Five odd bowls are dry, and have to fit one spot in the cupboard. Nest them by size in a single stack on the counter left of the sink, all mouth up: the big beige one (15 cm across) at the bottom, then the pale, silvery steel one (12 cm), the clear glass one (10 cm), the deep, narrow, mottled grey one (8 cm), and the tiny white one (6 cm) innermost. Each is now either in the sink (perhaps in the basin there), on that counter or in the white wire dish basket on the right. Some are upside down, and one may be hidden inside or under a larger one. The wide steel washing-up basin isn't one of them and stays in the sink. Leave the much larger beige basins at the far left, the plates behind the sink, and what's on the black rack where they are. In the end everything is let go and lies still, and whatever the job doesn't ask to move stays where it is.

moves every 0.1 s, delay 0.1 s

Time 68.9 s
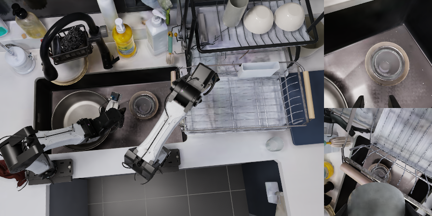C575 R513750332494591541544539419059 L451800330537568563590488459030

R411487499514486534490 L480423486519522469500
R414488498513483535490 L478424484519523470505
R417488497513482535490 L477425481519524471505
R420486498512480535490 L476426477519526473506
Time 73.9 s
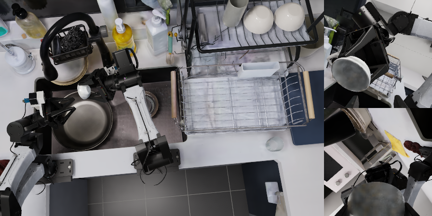C575 R425741329405529485532575442058 L419740318592481534526465410041

R499496496 L511496510
R499496497 L507494506504499501500
R499496497 L503491503505499500500
R499496497 L500490501505499500500
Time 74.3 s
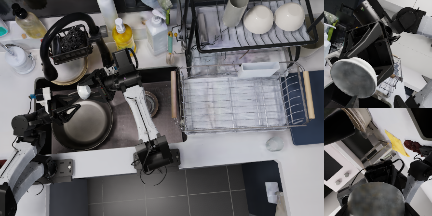C575 R425741328405529485532575442058 L423741321592483535526462411041

R499496497 L500489499505500500500
R499496497 L501489498505500500500
R499496497 L501490498505500500500
R499496497 L501489498505500500500
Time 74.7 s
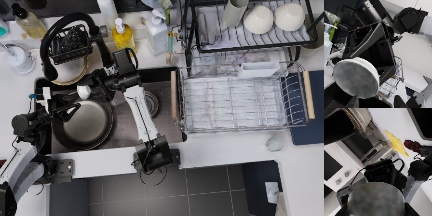C575 R425741328405529485532575442058 L423742321592483536527462412041

R499496498 L501489498506500500500
R500496498 L501489497506501500500
R500496498 L501489497506501500500
R500497498 L501489497506501500500
R500497498 L501489497506501500500
R500497498 L501489497506501500500
R500497498 L501489497506501500500
R500497498 L501489497505501500500
